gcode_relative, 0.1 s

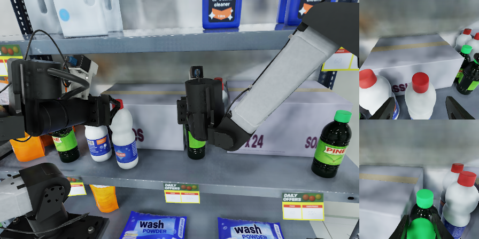R 320 38 191, 98 20 -5, 20 -98 -1, 31. L 204 250 225, 96 -17 -23, -18 -98 0, 67. Camera -250 -13 410, 89 15 -43, 14 -99 -4

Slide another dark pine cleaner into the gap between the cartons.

T1 G91 G1 X-1.1 Y-0.4 Z-2.0 A-0.1 B0.1 C-0.2 S46.3
T2 G91 G1 X0.0 Y0.0 Z0.5 A0.0 B0.0 C0.0 S67.6
